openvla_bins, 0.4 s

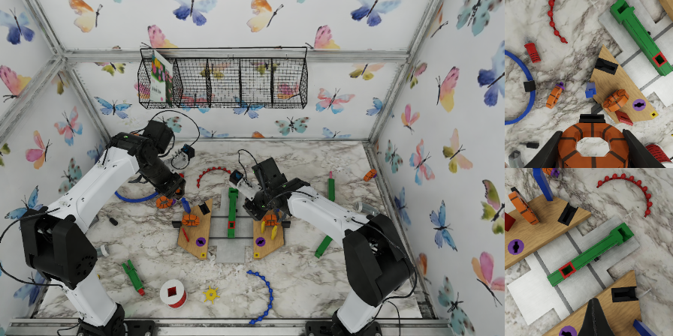R -13 114 870, -47 24 85, 57 -66 50, 0. L -235 60 838, 15 44 88, 76 52 -39, 57. Camera 883, 0 -63 -78

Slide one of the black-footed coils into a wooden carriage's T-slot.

120 135 131 129 123 123 0 146 123 162 128 145 149 44
